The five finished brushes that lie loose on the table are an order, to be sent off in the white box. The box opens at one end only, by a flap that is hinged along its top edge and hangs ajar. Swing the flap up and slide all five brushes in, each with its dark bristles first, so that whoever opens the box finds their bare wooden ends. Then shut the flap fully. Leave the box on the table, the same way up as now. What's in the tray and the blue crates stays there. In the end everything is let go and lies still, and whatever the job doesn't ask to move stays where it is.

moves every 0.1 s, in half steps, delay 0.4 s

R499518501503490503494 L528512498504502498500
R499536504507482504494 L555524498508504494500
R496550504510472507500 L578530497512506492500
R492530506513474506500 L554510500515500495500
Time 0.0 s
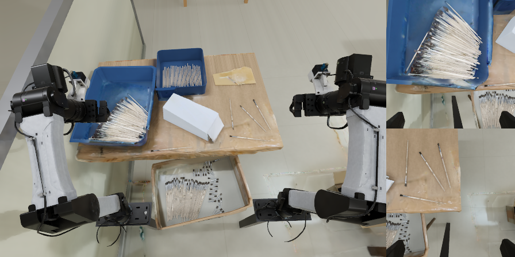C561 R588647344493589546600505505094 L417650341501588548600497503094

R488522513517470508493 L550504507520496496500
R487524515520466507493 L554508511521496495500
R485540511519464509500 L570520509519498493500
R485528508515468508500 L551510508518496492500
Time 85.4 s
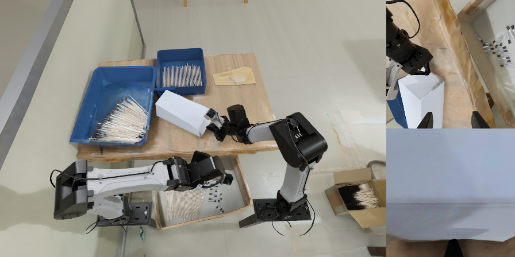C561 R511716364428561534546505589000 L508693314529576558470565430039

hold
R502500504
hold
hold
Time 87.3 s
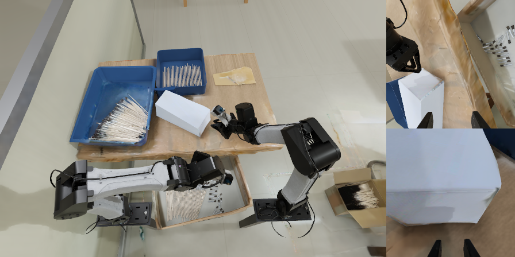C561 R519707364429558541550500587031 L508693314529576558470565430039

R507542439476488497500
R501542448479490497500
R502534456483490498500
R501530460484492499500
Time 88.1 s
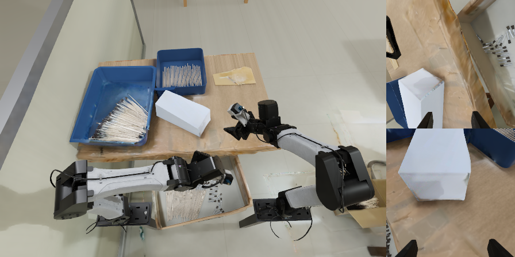C561 R532695356429558540549499587070 L508693314529576558470565430039

R499492501
R500492503
R502494504
R500496503
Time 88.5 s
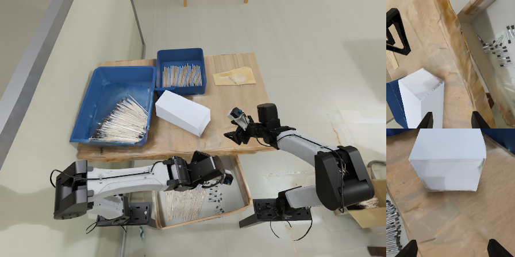C561 R532698352428560535546505588070 L508693314529576558470565430039

hold
hold
hold
hold
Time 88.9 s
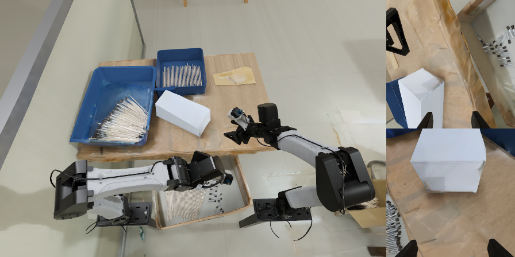C561 R532697352428560535546504589070 L508693314529576558470565430039

hold
hold
hold
hold
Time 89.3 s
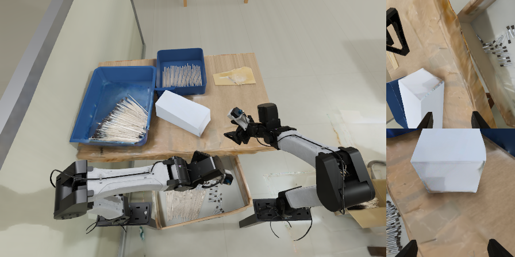C561 R532697352428560535546504589070 L508693314529576558470565430039

hold
hold
hold
hold
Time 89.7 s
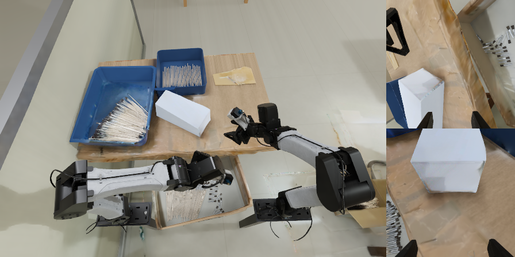C561 R532697352428560535546504589070 L508693314529576558470565430039

hold
hold
hold
hold
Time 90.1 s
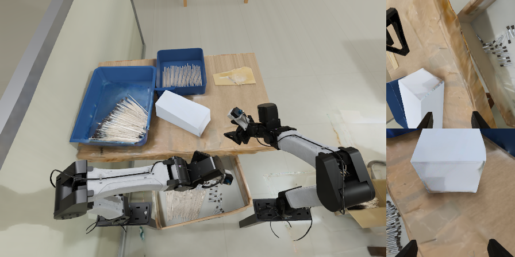C561 R532697352428560535546504589070 L508693314529576558470565430039

done
